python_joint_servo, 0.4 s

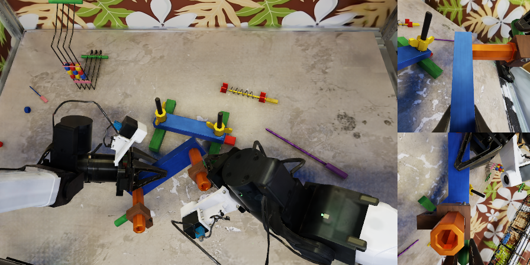R joints 61 67 45 -16 20 -89, 218 -24 192, 65 48 -59, 32 54 78, 12. L joints -14 91 25 24 66 8, 239 85 98, 6 -96 -27, -84 -19 50, 22. Camera -6 -5 720, 48 1 -88, 1 -100 -1
right.servo_j([1.063, 1.171, 0.793, -0.280, 0.345, -1.559])
right.gripper.move(0.012)
left.servo_j([-0.249, 1.590, 0.439, 0.421, 1.145, 0.146])
left.gripper.move(0.022)

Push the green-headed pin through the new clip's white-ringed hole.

right.servo_j([1.066, 1.174, 0.790, -0.274, 0.354, -1.553])
right.gripper.move(0.026)
left.servo_j([-0.252, 1.588, 0.440, 0.418, 1.147, 0.146])
left.gripper.move(0.000)
